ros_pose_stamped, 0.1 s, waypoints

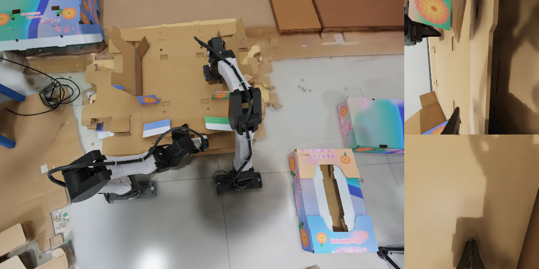R 487 -156 115, 36 6 -93, 15 -99 -1, 0. L 225 -18 117, 83 -30 -46, -49 -1 -87, 28. Camera -151 -29 1017, 36 -6 -93, -8 -100 3
right_pose: {position: {x: 0.4866, y: -0.1562, z: 0.1146}, orientation: {x: -0.979, y: -0.074, z: -0.187, w: 0.019}}
right_gripper: {position: 0.0000}
left_pose: {position: {x: 0.2254, y: -0.0176, z: 0.1169}, orientation: {x: -0.551, y: 0.654, z: -0.448, w: 0.259}}
left_gripper: {position: 0.0278}

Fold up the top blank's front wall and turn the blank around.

right_pose: {position: {x: 0.4866, y: -0.1562, z: 0.1067}, orientation: {x: -0.980, y: -0.076, z: -0.182, w: 0.016}}
left_pose: {position: {x: 0.2299, y: -0.0170, z: 0.1137}, orientation: {x: -0.550, y: 0.656, z: -0.447, w: 0.261}}
left_gripper: {position: 0.0000}
